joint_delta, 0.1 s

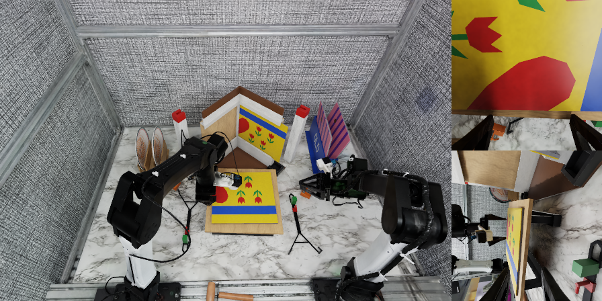R joints -14 99 48 -26 -73 5, 323 -219 119, 30 91 -29, 7 -32 -94, 36. L joints -31 106 85 -66 1 61, 306 121 111, 4 -3 -100, -100 3 -5, 84. Camera -151 66 873, 65 -1 -76, -2 -100 0

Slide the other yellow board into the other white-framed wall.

R478547515339459410501 L492517507477494482499
